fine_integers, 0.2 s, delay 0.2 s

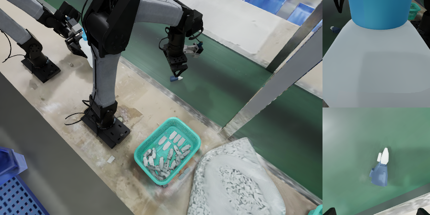R 351 -279 65, -2 1 -100, -53 -85 0, 84. L 171 47 80, 3 -96 -27, -100 -4 3, 57. Camera -54 -553 645, 34 29 -89, 65 -76 0
35120,-27933,6503,-30160,8710,273,8364,17084,4672,7971,14467,-13665,10693,5712

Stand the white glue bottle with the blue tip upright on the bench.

35176,-27943,6561,-30155,8675,257,4430,17229,4714,8090,14464,-13773,10747,9376
